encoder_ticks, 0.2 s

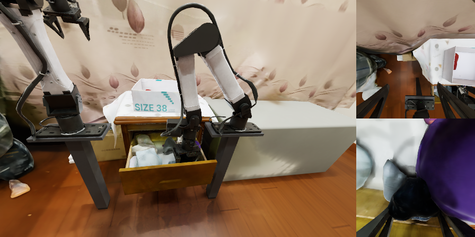R joints 87 131 27 16 -6 76, -11 -108 83, -12 4 -99, 19 -98 -6, 73. L joints 14 77 98 -85 6 12, 270 360 564, 46 1 -89, 2 -100 0, 92. Camera -410 9 548, 86 -14 -49, -13 -99 7
3040,3544,2354,2230,1975,2915,73,2203,2921,3160,1086,2117,2180,92

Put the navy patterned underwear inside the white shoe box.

3040,3544,2357,2227,1975,2915,63,2203,2921,3160,1086,2117,2180,92
